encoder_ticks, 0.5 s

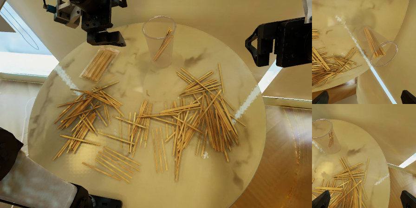R joints 6 73 74 -43 -12 -8, 361 -158 281, 70 28 -65, 33 -94 -4, 94. L joints -5 100 111 -74 12 -100, 399 161 271, 41 -23 -88, 91 9 40, 93. Camera 60 0 551, 45 15 -88, 16 -98 -8
2114,2878,2891,1560,1916,1962,94,1992,3191,3307,1201,2181,909,93

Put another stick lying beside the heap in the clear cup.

2114,2878,2891,1560,1916,1962,94,1992,3194,3307,1201,2181,909,95
